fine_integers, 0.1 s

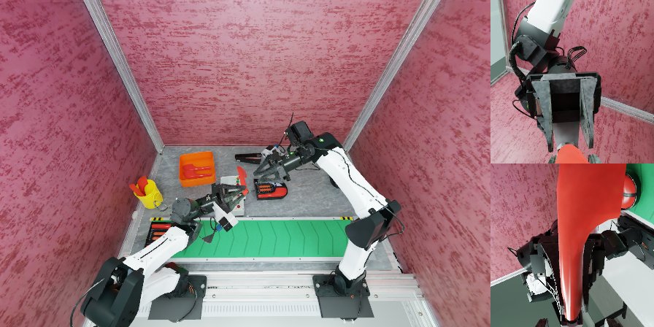R 265 12 359, -26 88 -39, -13 -43 -89, 34. L 220 65 344, 24 -92 30, -16 -34 -93, 19. Camera -120 67 892, 64 -1 -77, -1 -100 1
26464,1219,35871,-19847,-399,3532,3395,22033,6512,34399,-4479,17981,-25230,1867

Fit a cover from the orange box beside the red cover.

26840,1980,35507,-19868,-363,3501,3434,22136,6453,34258,-4547,18008,-25197,0
